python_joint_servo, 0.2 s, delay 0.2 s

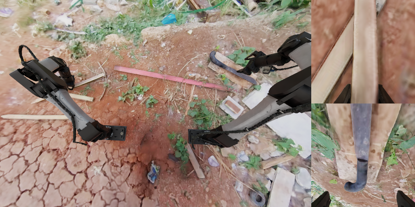R joints -34 135 113 -49 -19 82, 469 -551 176, 44 10 -89, -84 41 -37, 84. L joints 42 160 125 -52 -33 -66, 321 705 27, -34 43 -84, 91 36 -19, 34. Camera 65 11 683, 23 1 -97, 4 -100 0
right.servo_j([-0.602, 2.357, 1.973, -0.857, -0.333, 1.424])
right.gripper.move(0.084)
left.servo_j([0.731, 2.798, 2.185, -0.915, -0.581, -1.151])
left.gripper.move(0.034)

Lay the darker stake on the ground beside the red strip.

right.servo_j([-0.612, 1.992, 1.562, -0.847, -0.306, 1.408])
right.gripper.move(0.085)
left.servo_j([0.699, 2.616, 2.095, -0.929, -0.615, -1.195])
left.gripper.move(0.000)
